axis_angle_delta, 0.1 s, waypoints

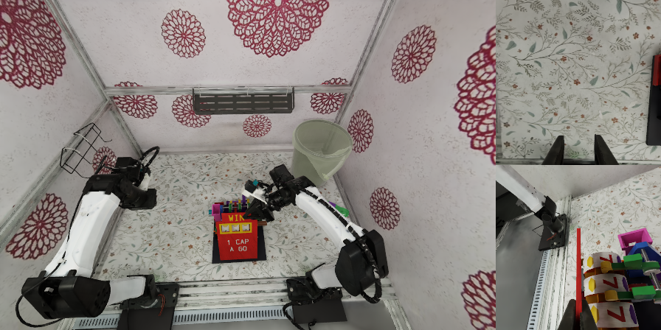R 201 -58 243, -20 86 -47, 92 1 -39, 4. L 267 302 234, 31 -1 -95, 0 -100 1, 25. Camera -116 -46 884, 65 -3 -76, -4 -100 0

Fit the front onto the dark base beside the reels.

right position: -0.3 0.0 0.0; rotation: 0.19 0.93 0.31 1.6; gripper: 0.0
left position: 0.0 -0.1 0.0; rotation: 0.06 -0.84 -0.54 0.2; gripper: 2.5
